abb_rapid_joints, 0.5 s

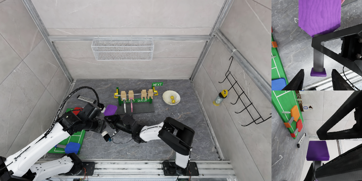R joints 60 104 45 53 -5 -91, 243 140 173, 43 90 -12, 4 11 99, 12. L joints -39 61 58 -63 -3 -20, 193 162 186, 36 -22 -91, -33 -94 10, 49. Camera -128 -44 890, 64 0 -77, 0 -100 0
T_ROB_R: MoveAbsJ [60.1,104.0,44.9,52.5,-4.6,-91.2], vmax, fine, tool0;
T_ROB_R: g_MoveTo 11.7;
T_ROB_L: MoveAbsJ [-39.0,60.5,58.0,-63.0,-3.4,-20.5], vmax, fine, tool0;
T_ROB_L: g_MoveTo 49.5;

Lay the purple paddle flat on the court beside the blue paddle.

T_ROB_R: MoveAbsJ [60.1,104.0,44.9,52.6,-4.6,-91.2], vmax, fine, tool0;
T_ROB_R: g_MoveTo 0.0;
T_ROB_L: MoveAbsJ [-38.5,61.1,58.0,-62.3,-2.6,-19.9], vmax, fine, tool0;
T_ROB_L: g_MoveTo 50.3;
